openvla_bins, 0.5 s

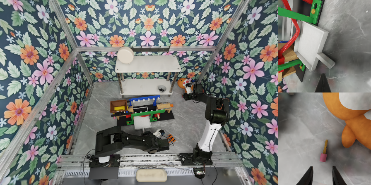R 438 34 1079, -13 1 99, 98 -14 13, 32. L 55 305 825, -9 -6 99, 41 91 10, 0. Camera 908, 0 -63 -78

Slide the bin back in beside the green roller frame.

128 128 128 128 128 128 90 127 140 139 128 125 156 0
